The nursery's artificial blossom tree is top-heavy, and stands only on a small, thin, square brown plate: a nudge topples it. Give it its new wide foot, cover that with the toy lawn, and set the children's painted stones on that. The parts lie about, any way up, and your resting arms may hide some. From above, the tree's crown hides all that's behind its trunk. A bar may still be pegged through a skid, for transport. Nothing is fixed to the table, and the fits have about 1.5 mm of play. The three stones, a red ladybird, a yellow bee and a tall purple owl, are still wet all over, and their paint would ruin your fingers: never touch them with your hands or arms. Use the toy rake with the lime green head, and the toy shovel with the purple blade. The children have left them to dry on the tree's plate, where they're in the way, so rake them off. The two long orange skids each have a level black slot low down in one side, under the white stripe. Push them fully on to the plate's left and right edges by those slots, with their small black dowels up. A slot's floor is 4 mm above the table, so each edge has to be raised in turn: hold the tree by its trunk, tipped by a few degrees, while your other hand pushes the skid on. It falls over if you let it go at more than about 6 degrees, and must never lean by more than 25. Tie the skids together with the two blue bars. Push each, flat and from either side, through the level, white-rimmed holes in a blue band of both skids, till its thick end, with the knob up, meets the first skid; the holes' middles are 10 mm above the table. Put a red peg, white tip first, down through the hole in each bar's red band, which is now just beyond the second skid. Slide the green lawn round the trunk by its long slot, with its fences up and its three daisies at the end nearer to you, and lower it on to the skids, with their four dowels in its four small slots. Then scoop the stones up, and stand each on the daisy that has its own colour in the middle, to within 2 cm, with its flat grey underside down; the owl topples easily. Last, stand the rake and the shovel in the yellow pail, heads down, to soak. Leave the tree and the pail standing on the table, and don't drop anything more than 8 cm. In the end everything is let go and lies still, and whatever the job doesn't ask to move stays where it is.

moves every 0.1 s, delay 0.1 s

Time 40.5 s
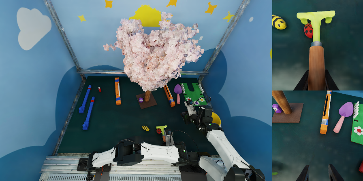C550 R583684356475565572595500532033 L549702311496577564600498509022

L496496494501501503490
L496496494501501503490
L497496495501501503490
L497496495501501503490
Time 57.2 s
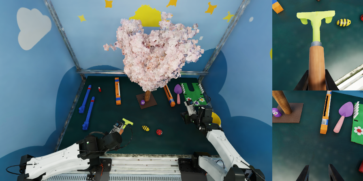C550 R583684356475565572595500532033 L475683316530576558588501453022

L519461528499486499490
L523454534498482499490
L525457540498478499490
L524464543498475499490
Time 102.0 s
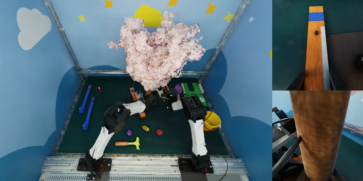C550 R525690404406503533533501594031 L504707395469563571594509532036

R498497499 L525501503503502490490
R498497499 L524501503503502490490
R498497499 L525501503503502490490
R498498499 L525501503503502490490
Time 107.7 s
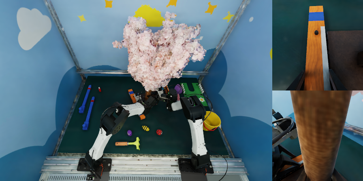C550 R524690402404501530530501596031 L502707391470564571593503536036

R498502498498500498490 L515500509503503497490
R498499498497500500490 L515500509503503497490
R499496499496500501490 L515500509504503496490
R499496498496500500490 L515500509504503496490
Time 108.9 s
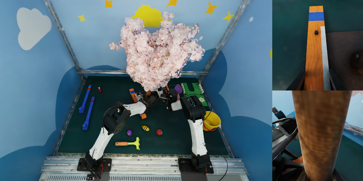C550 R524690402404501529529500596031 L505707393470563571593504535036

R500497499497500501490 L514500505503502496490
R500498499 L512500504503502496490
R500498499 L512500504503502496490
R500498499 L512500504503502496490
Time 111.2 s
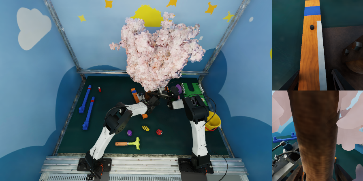C550 R524679402405496530530504595055 L510710393474565571595502532050

R500541501502500493500 L494492503
R500534501503500494500 L495492503
R501522500505500495500 L495492502
R500509500507500496500 L496492502
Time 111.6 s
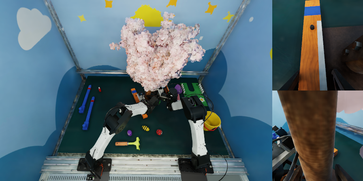C550 R524688402405500530530508595055 L510710393474565571595502532050

R500500500508500497500 L498492502
R500499500507500498500 L499493502
R500498500505500499500 L500493501
R500497500 L500494502
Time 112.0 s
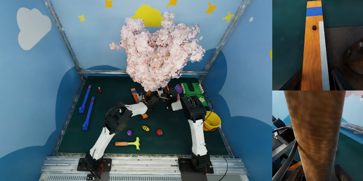C550 R524690402405502530530503595055 L509710393473565571594503533050

R500497500 L501494502
R500497500 L501495501
R500498500 L502495501
R500497500 L502495501
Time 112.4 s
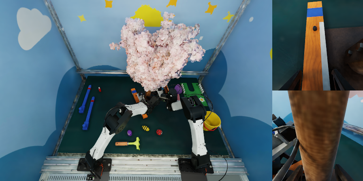C550 R524690402405502530530501595055 L508709393472564572594504533050

R500498500 L501496501
R500498500 L501497501
R500498500
R500498500
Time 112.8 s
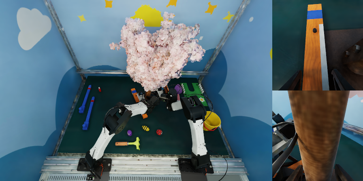C550 R524690402405502530530501595055 L509708393473564572594503533050

R500498500
hold
hold
R513499496 L502487496
R526499492 L503473491
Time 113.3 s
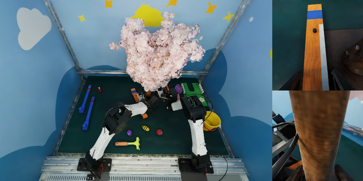C550 R524690402405501530530500595055 L509708393473564572594503533050

R539500488498501500500 L499464483503504500500
R546496486498503499500 L496461475506508499500
R539490487 L494472472506510500500
R532489489499506496500 L492485472508514501500
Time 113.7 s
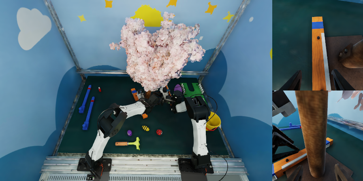C550 R536693400406503534534504594055 L507696388477561575595499530050

R529493491496510493500 L491494474510518502500
R527499492492515491500 L492498476512521502500
R527503498490518489500 L500491483515523499500
R527510501487521489500 L511486492516524497510
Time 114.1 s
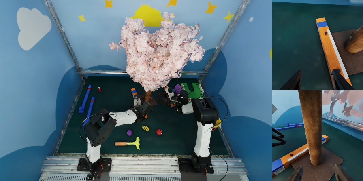C550 R544688396410509542542505591055 L500693378487554583599500516050

R527514501485522488500 L516486497515524496510
R528516500484523488500 L519486501515525496505
R529515500485523487500 L519486502515526497500
R530516500485523487500 L519485504515526497500
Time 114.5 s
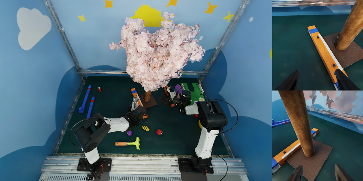C550 R551689397421523557560510579055 L501690375506543590600498495060

R531517499485523487500 L519484506515524497500
R531517497484523487496 L522482510516525497500
R531517496484523487500 L525483511516526497500
R530516494484523487500 L530487518516528498500
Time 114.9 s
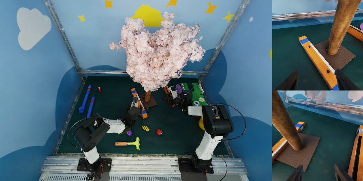C550 R559690398438538569577511563053 L503685378524530592597497476060

R531517494483523488500 L534493521516529500500
R529516493483522488500 L537498522515528501500
R526513493485521489500 L538495521515527499500
R520507495489517491500 L532494514513522499500
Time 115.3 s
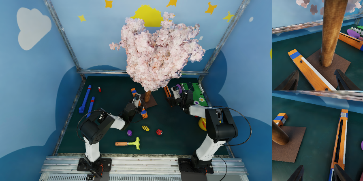C550 R567694396459554573590509544052 L509684386542518589590501457060

R518503497491515493500 L523502505509517499500
R516501498492513494500 L517510499506513500500
R514499498494511494500 L513516498504510500500
R511497497495509495500 L509518499503507500500
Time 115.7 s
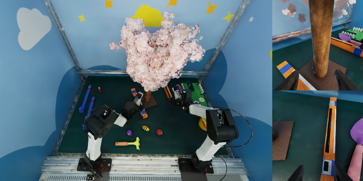C550 R572697396473564572595506530052 L515684389553511584584504446060

R509497497496508496500 L507515499502506499500
R507495498497506497500 L506511499502505499500
R508495498497507497500 L505508499502505499500
R509494498496508496500 L505507499502505499500
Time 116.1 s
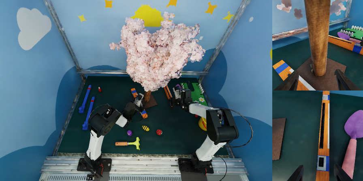C550 R575698395480568571597504523052 L515687389554510583583505445060

R509494498496509496500 L505508498501505500500
R506494499497506496500 L505509498501505500500
R504494498498504497500 L505509498500505500500
R503495498499502498500 L504508499500504501500
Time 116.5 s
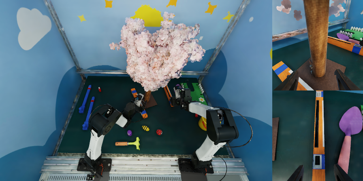C550 R577698395487571569598501517052 L516687389556509582582504444060

R502495498 L503504499
R501494499 L502499499
R500494499
R500493500
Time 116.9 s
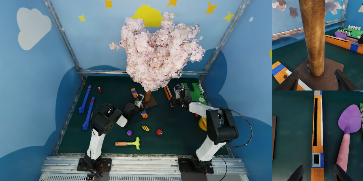C550 R577698395488572568599500516052 L517688388558509581581505441060

R499494500
R499496501
hold
hold
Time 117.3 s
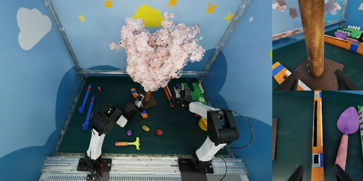C550 R577696395489571569599500516052 L517688388559509581581505441060

hold
R499509504
R498517507
R498518507
R497522509
R497521510
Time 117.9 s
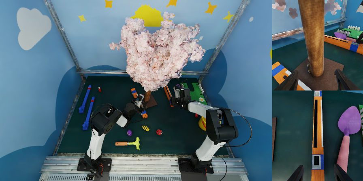C550 R577698396489571569599500516052 L517688388559509581581505441060

R498520511
R498516509
R499513509
R499512509
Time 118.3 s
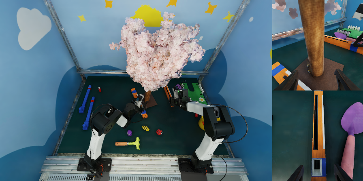C550 R576702397489572569599500516052 L517688388559509581581505441060

R499514510
R499516509
R499516508
R499513506
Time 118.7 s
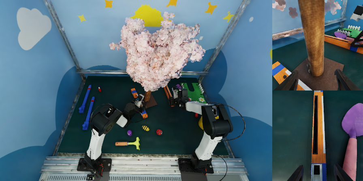C550 R576704399489571569599500516052 L517689388559510581581505441060

R499510505
R499509503
R500509503
R500510502500500500460
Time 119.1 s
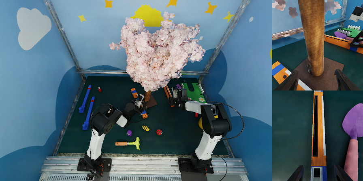C550 R576705400489571569599500516052 L517689388558510581581505441060

R500510502500500500460
R500509501500500500466
R500508500500500500475
R500508500500500500475
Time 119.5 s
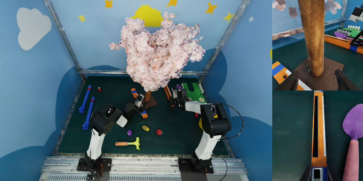C550 R576705401489571570599500516026 L517689388558510581581505441060

R500508500499500500475
R500508499
R500508499
R500508499
R500508499
R500508499
R500508499
R500508499
R500508499
R499508499500500495490
R498507499501500490490
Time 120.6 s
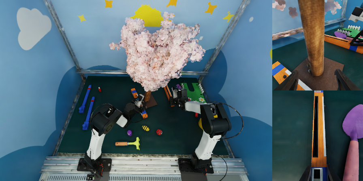C550 R576705401489570570599500516026 L517689388558510581581505441060

R497507498502500484490
R496506498502500480490
R496507497502499478490
R497507498502500477490
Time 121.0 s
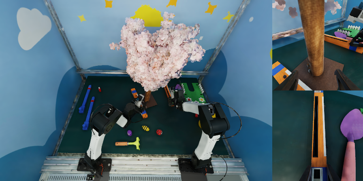C550 R575704401500569572598485514026 L517689388558510581581505441060

R497507498502500477490
R498507498502500477490
R499507498503500477490
R499507498503500477490
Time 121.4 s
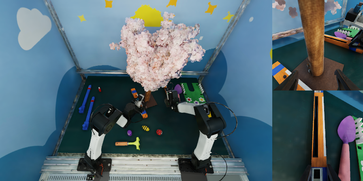C550 R573704401515565574592462514026 L517689388558510581581505441060

R499507498503501477490
R500508498503501477490
R500508498502501478490
R501508498502501478490
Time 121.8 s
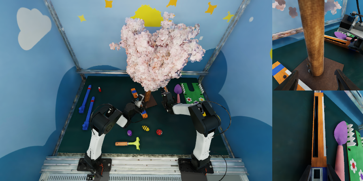C550 R570705400529557577580442513026 L517689388558510581581505441060

R501508498502501478490
R502508498503501477490
R503508498502502479490
R503507498502502482490
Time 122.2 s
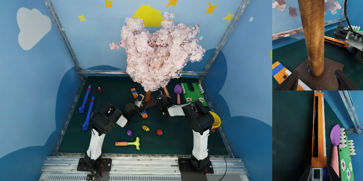C550 R568705400540546579565425511026 L517689388558510581581505441060

R504506498501501488490
R505505498500501493490
R506505498499501497514
R506505498499501498508
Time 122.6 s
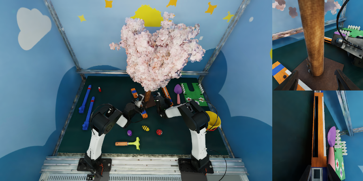C550 R568706400545540580556417510026 L517689388558510581581505441060

R506505498499501499507
R506504498
R505503498
R505503498
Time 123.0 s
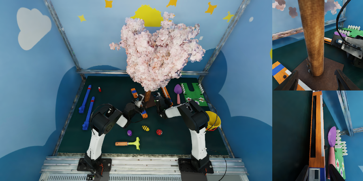C550 R568706400545540580556417509034 L517689388558510581581505441060

R505503498
R502500495
R498497492
R495493489
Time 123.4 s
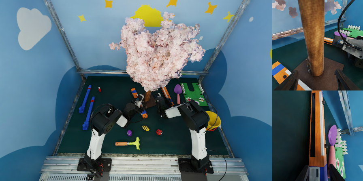C550 R569707399546540579555417510034 L517689388558510581581505441060

R493489487
R489479483
R486473479
R488474484
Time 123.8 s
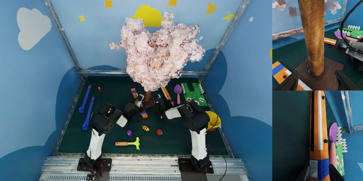C550 R568707396547541578554416511034 L517689388558510581581505441060

R493480490
R499489494
R500493495
R499492496
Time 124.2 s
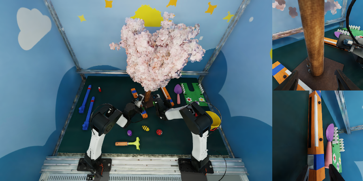C550 R566703394546540579554417511034 L517689388558510581581505441060

R499491497
R498491498
R497492499
R497496499
